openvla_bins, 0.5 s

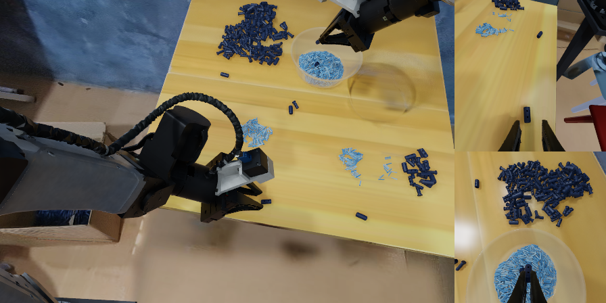R 198 -228 641, -57 10 82, 43 -81 40, 7. L 48 82 551, 84 30 46, 0 84 -55, 24. Camera 557, -1 -44 -90

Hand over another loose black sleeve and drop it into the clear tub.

128 129 129 128 128 128 1 128 128 128 128 129 127 69
